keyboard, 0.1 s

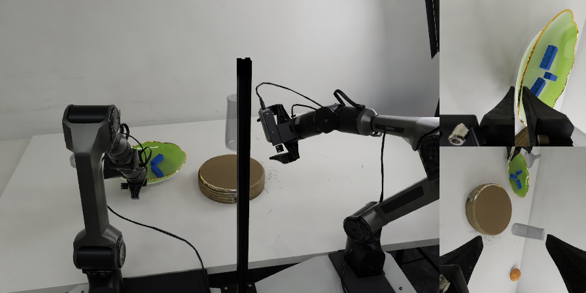R 119 526 955, -54 56 63, -29 -82 49, 99. L -258 714 1036, 1 76 65, 0 -65 76, 11. Camera 747, -1 50 87, 100 2 0

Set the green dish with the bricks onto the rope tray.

R> a4 r2 w10 k2 e2 j2 L> x1
